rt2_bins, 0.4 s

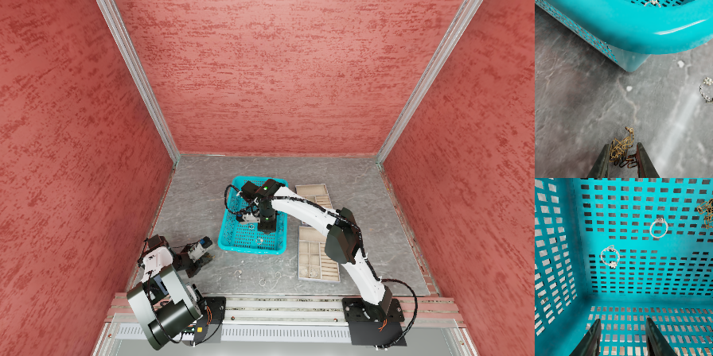R 264 63 100, 1 2 -100, 100 -5 1, 42. L 167 293 36, 39 -55 -74, -82 -57 0, 25. Camera -122 62 880, 63 0 -77, 1 -100 0

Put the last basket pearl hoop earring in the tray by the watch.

0 119 142 100 126 128 126 143 128 128 128 128 128 128 204
